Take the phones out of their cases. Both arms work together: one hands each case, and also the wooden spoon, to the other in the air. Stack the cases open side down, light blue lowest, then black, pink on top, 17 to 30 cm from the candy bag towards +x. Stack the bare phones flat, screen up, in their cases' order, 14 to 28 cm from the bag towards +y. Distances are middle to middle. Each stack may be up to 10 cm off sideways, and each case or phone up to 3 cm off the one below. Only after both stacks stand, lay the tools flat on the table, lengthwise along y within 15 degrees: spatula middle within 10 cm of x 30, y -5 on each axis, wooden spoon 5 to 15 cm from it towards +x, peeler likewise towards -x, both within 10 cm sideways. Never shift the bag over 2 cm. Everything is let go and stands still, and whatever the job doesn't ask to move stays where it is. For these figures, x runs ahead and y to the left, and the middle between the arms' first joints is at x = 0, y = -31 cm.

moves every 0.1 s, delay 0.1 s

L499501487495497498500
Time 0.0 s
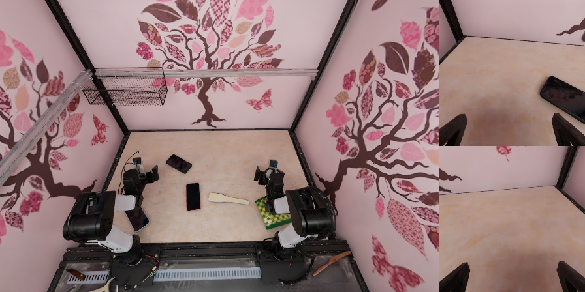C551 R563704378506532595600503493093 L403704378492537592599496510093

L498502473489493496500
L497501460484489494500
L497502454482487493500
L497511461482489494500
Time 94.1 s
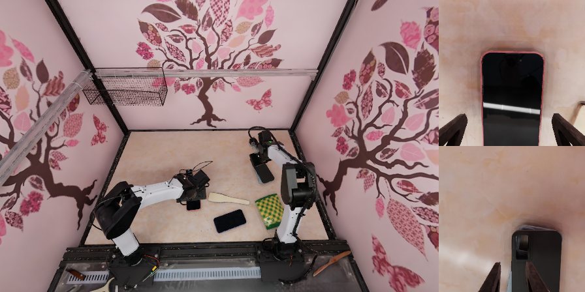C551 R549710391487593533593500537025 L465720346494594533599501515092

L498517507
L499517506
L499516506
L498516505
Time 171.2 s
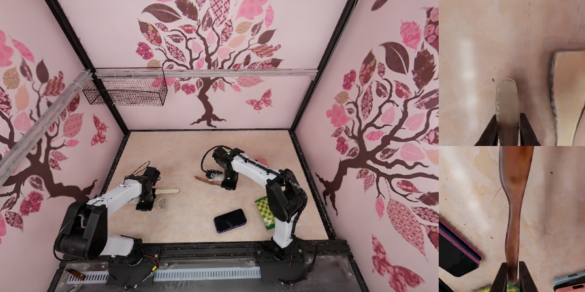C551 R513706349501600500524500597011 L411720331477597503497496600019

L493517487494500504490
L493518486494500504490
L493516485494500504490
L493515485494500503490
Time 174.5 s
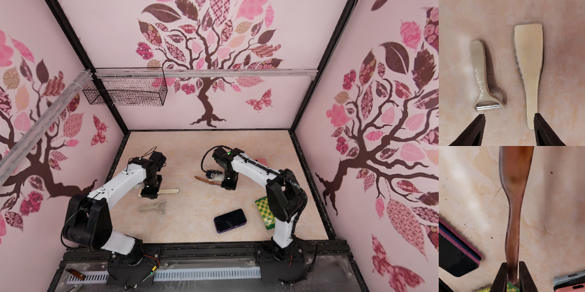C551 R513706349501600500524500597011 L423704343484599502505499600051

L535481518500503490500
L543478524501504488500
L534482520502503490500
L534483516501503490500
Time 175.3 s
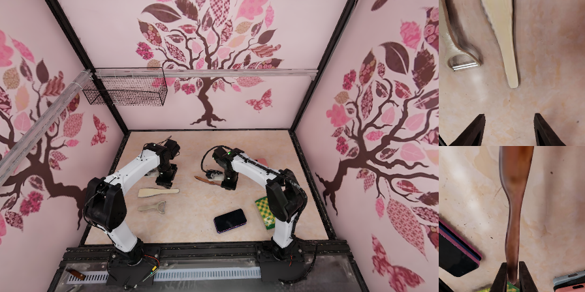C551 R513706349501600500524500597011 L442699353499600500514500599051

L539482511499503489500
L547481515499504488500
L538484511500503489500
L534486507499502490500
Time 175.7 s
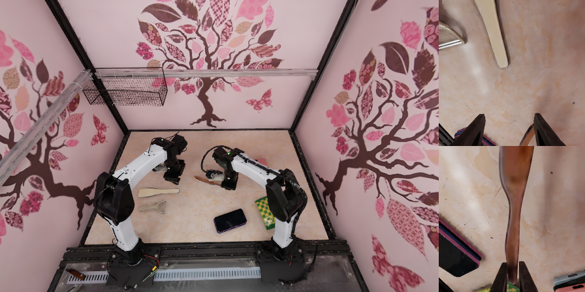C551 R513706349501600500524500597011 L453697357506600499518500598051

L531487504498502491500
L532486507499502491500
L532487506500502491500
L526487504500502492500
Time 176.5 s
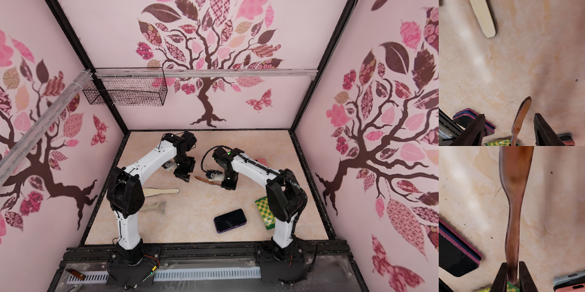C551 R513706349501600500524500597011 L463696359513599494522503597051

L517496504501500494500
L518498505502501494500
L516496506502500494500
L514493506503500494500
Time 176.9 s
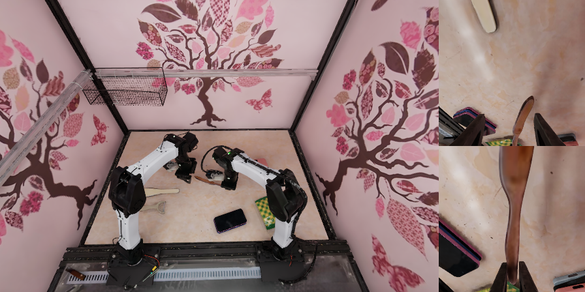C551 R513706349501600500524500597011 L465698358514599492523504597052

L512492506503500495500
L511492506503500495500
L510492506503500495500
L510492506503500495500
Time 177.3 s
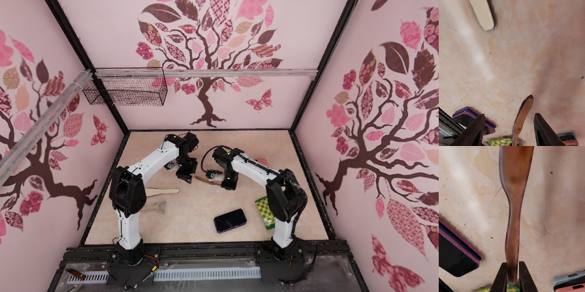C551 R513706349501600500524500597011 L466698358515599492523504597052

L509492505503500496500
L507493504502500497500
L505494503
L502497502
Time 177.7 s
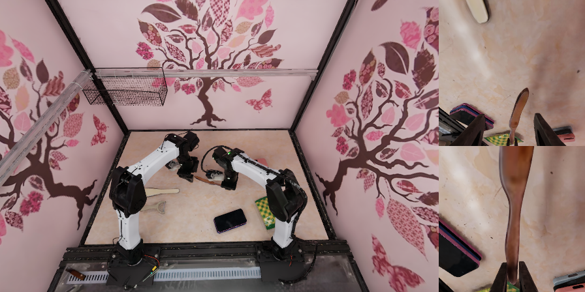C551 R513706349501600500524500597011 L468696360519598495524501597052

hold
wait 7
L502508502500502500500
L505515505500504500500
L508520508500506500500
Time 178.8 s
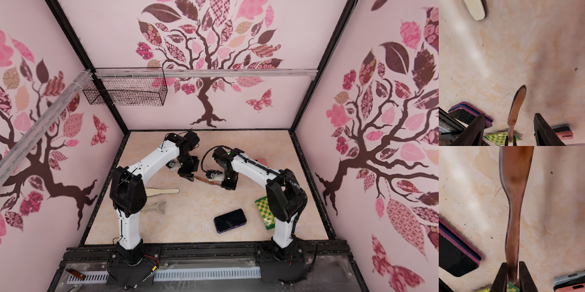C551 R513706349501600500524500597011 L468697360519598494524501597052

L510522510501508500500
L509514508502507499500
L508509507503506499500
L507506506503505498500
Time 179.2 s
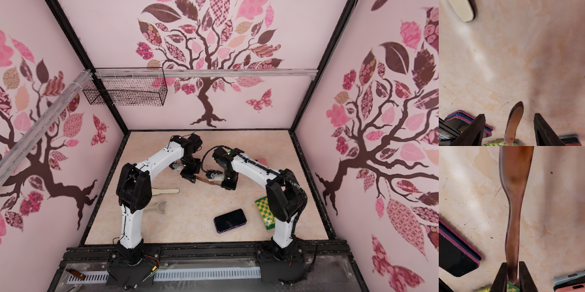C551 R513706349501600500524500597011 L470704362517598491528504596052

L506506505503504499500
L505508503502504499500
L505509501502503499500
L504510500501503499500
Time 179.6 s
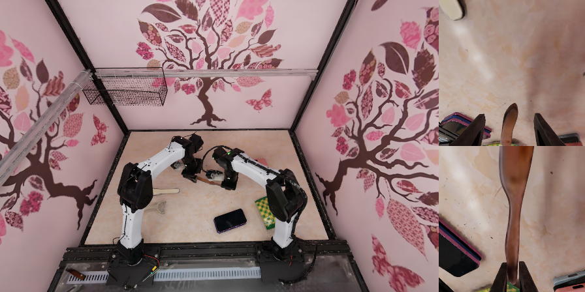C551 R513706349501600500524500597011 L471705363518598493529501596052

L503512499
L502513497
L501513496
L501511496
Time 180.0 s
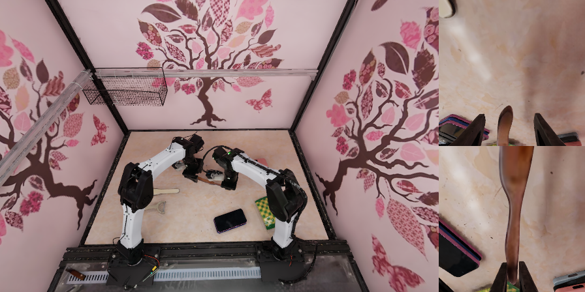C551 R513706349501600500524500597011 L472707364518598494529500596052

L500509496
L500507497
L500507496499502501460
L500506496500502501460
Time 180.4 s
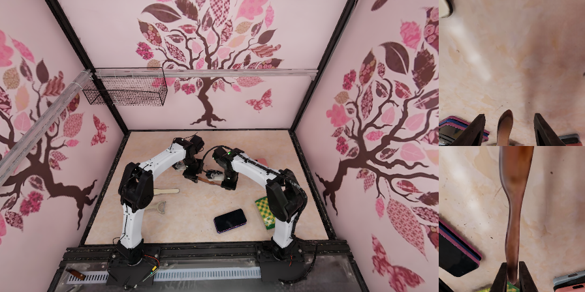C551 R513706349501600500524500597011 L472707364519598494530500596035

L500506496500502500466
L500505497500502500484
R497500500 L498503498500501501485
R496500501 L497501500500500502485
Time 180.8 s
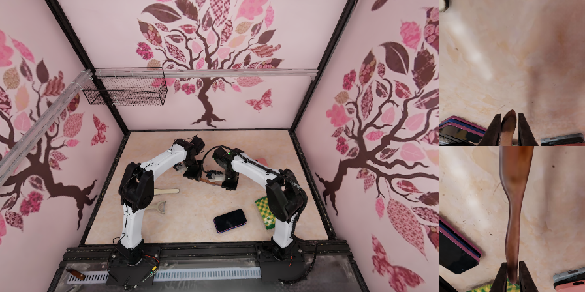C551 R514706349503600499524500597011 L473708363520598492532501595016

R496500501 L496501501
R496500501 L497501500
R496500501 L497501500
R496500501 L497501500
R496500501 L497501500
R497500501 L497501500
R497500501 L497501500
R497500501 L498501500
R497500501 L498501501
R498500501
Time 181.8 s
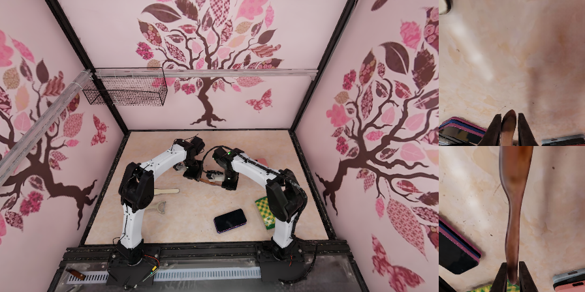C551 R514706349502600499524500597011 L473709362519598492532501595016

R498500501
hold
R499500501500500501537
R499500500500501501537
R501499500500500500527
R507500498499500496500 L505497499500500496490
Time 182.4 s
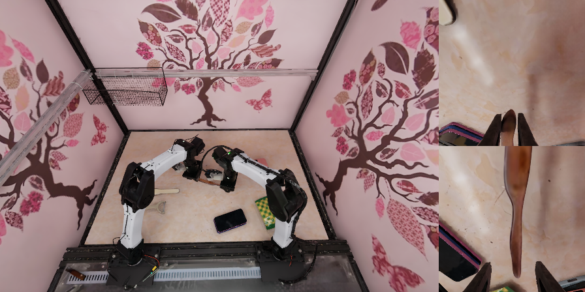C551 R510706350497600500524500597046 L471710363514599493531502595015

R509500497499500495500 L506495499500501496490
R509500497499500495500 L506495499500501496490
R509489498500500496500 L505495498500501496490
R509479498500500497500 L504495499500501496490
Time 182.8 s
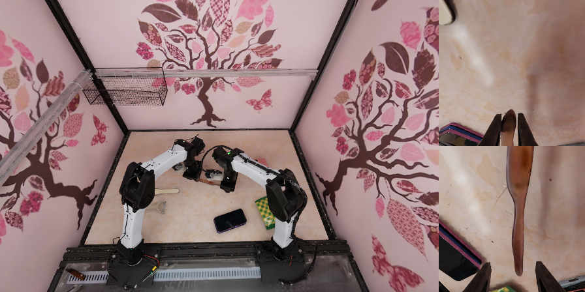C551 R512705349499600499524501597046 L471710363516599493531502595015

R518473493 L503496499501501497490
R528471486 L502496499
R537473480 L501496499
R543483474499499498500 L496494504
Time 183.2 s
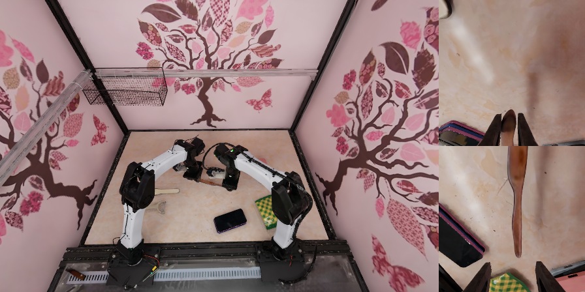C551 R516696348497600502525499597046 L472710362517598492531502595015

R544494470497498497500 L492494507501499499490
R544500469497497496500 L489495508
R532502478497497497500 L489496508
R527502480498497498500 L479496513501497501490
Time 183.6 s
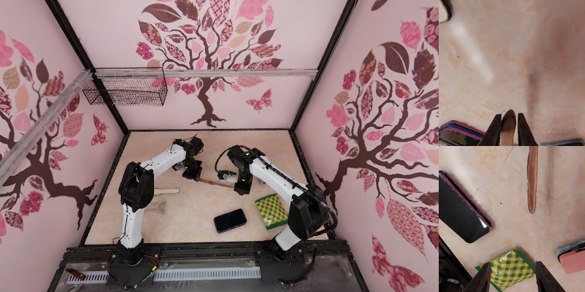C551 R529693340499600501526499597046 L470710364518598493530502595015

R525504480498497498500 L471496518501496501490
R522506482498498498500 L472496517501497501490
R515504488 L467496518501496501490
R508504494 L466496517500497501490
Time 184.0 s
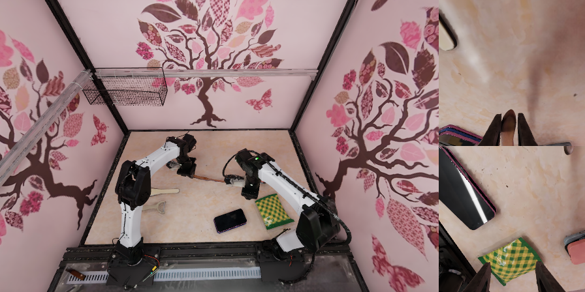C551 R534693336499600502525499597046 L461710369519598494525501597015

R506506496498498498500 L462496518500496501490
R506506496498499498500 L457496519500496501490
R506505496498499498500 L456497518500496501490
R504504497 L457498516500497501490
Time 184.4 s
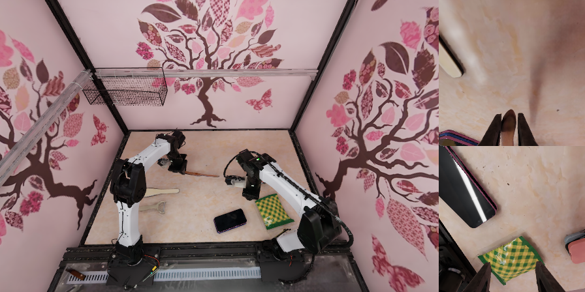C551 R535694335499600500524500597046 L448709374519598496518501598015

R503502499 L458499514500497501490
R502501499 L457499512499497501490
L456500511499497501490
L455500510499496501490
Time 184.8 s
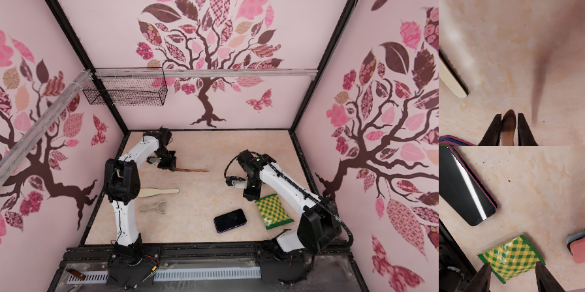C551 R535694335500600500523500597046 L434708378520598498512500599015

L455503507498496501490
L456504506498497501490
L456504504498497501490
L455505502497497501490
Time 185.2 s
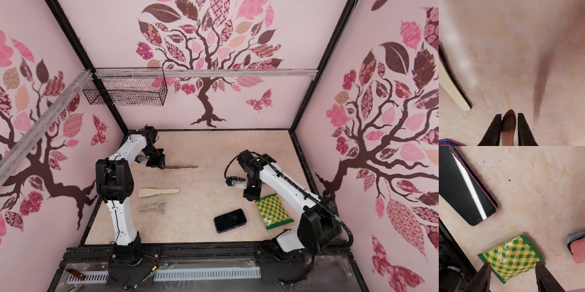C551 R535694335500600500523500597046 L420707380520598500506498600015

L454507500497497500490
L455512499497497500490
L456517498497497500490
L459520497496497500490
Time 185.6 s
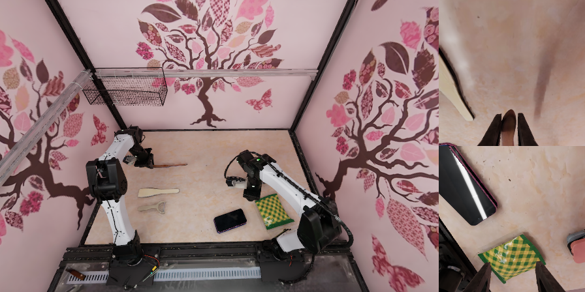C551 R536694335500600500523500597046 L405707380520598502499498600015

L471530497496498500490
L481535498497500500490
L490537498
L493535499
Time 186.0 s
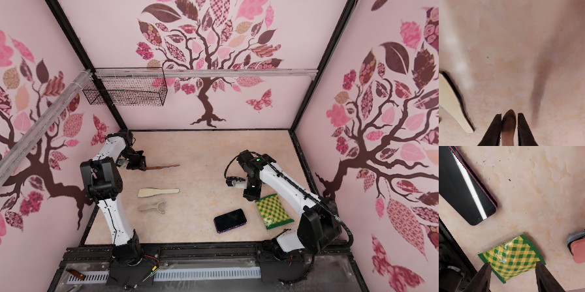C551 R536694335500600500523500597046 L397713378520598501496499600015

L495531500
L496527501
L496525499
L496524498
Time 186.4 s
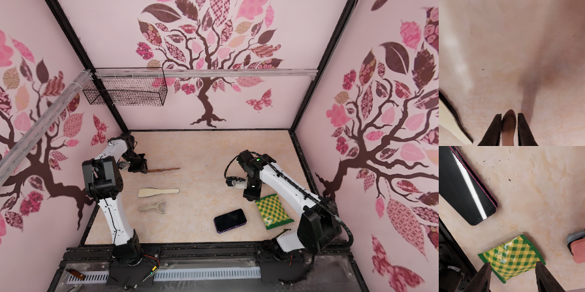C551 R536694335500600500523500597046 L397718379520598502498498600015

L497521497497499500490
L497521497496499500490
L497522498496499500490
L497520497496500500490
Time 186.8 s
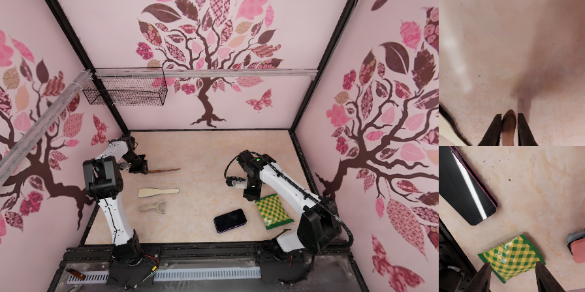C551 R536694335500600500523500597046 L397720379520598502498498600015

L497520496496500500490
L498518496496499500490
L498517496496499500490
L497516496496499500490
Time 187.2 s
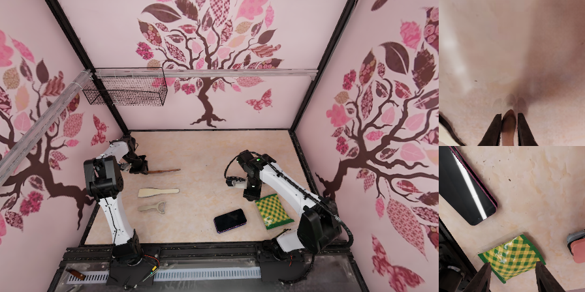C551 R536694335500600500523500597046 L397722379520598503498498600015

L498516495496500500490
L498516495496500500490
L498515494495499500490
L498513495496499500490
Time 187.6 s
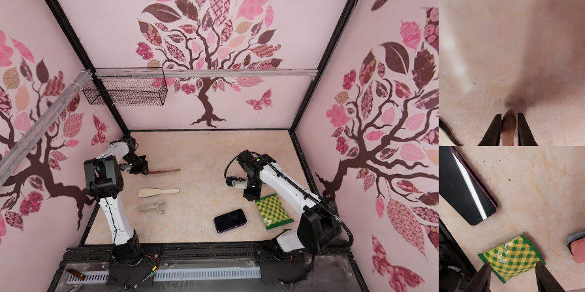C551 R536694335500600500523500597046 L397724379520598501498499600015

L498508497
L498502498
L498502499
L498502499
L498502499
L498502499
L498501499
L499501499
L499501499
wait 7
L499501499499500500525
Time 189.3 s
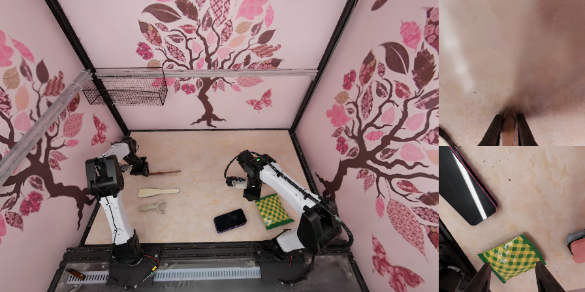C551 R536694335500600500523500597046 L397725379521598500498501600015

L499501499499500500525
L499497502501500500521
L499495509504501501500
L499486511505501501500
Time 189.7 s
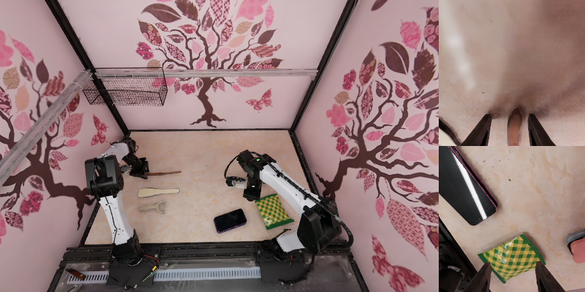C551 R536694335500600500523500597046 L396725377521598498497503600038

L498478513506501502500
L498468514506501502500
L500458513506501501500
L503450510505501500500
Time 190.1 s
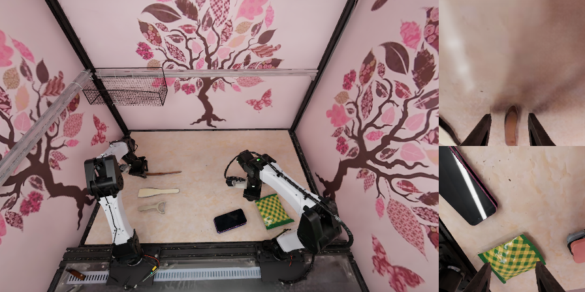C551 R536694335500600500523500597046 L395722379519598500497501600038

L504447505504501499500
L505455503503501499500
L505464501504501499500
L506472501504501499500
